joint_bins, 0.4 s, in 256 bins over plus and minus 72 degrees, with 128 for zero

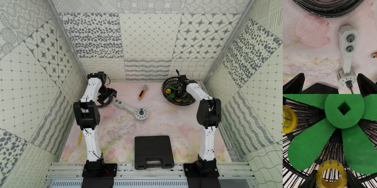R joints 7 128 110 -56 4 13, 498 -253 70, 26 -4 -96, -12 -99 1, 47. L joints 2 124 119 -84 12 -48, 425 285 134, 2 -21 -98, 77 -63 15, 92. Camera -109 61 875, 63 -1 -78, 0 -100 1

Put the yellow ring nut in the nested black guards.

128 128 128 128 128 128 97 128 128 128 128 128 128 255
